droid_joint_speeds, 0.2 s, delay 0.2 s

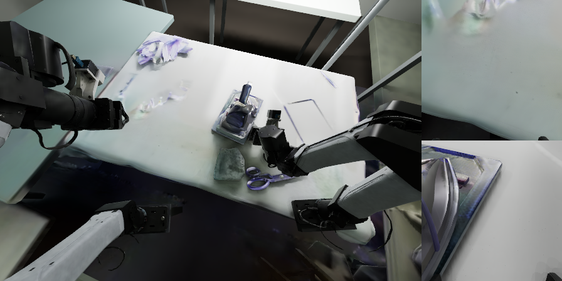R joints 42 108 24 44 40 29, 327 -166 14, 86 -10 -50, -12 -99 -1, 78. L joints 6 67 67 -67 2 5, 258 329 214, 41 0 -91, 1 -100 0, 70. Camera 38 78 562, 39 -3 -92, -4 -100 2

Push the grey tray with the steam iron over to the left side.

[0.17, 0.04, 0.20, -0.11, -0.02, 0.15, 0.16, 0.00, 0.00, 0.00, 0.00, 0.00, 0.00, 0.26]
